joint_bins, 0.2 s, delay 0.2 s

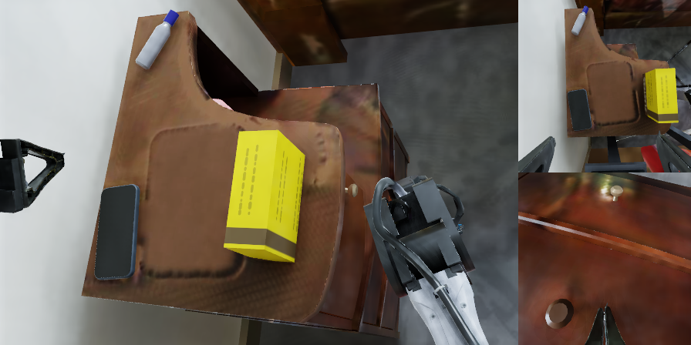R joints 26 198 108 28 -25 112, 366 33 88, 20 58 -79, -95 -8 -29, 0. L joints 12 78 98 -84 7 12, 278 262 796, 47 -2 -88, -4 -100 1, 92. Camera 148 -200 1196, 26 41 -87, 12 -91 -39

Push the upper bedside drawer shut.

115 118 108 128 121 113 0 132 147 124 153 132 140 238
